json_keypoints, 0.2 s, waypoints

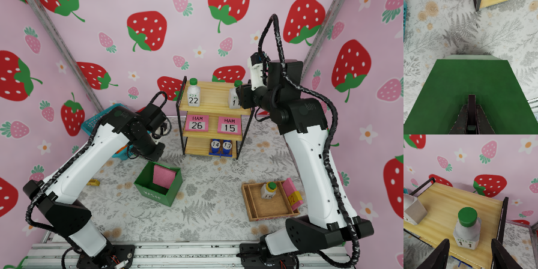R 421 -208 452, 89 24 -38, 26 -96 2, 49. L 290 118 239, 16 -6 -99, -36 -93 -1, 9. Camera -52 -59 791, 63 0 -77, -1 -100 0
{"right": {"points": [313.2, -236.1, 497.2, 411.4, -174.2, 451.1, 429.7, -240.8, 452.3]}, "left": {"points": [270.2, 124.1, 357.0, 284.3, 104.2, 238.7, 294.7, 130.8, 238.9]}}

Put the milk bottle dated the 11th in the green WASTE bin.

{"right": {"points": [317.5, -236.6, 507.0, 416.2, -169.3, 470.5, 437.1, -235.8, 470.7]}, "left": {"points": [270.3, 124.2, 357.0, 285.7, 106.9, 238.7, 293.9, 127.8, 238.8]}}
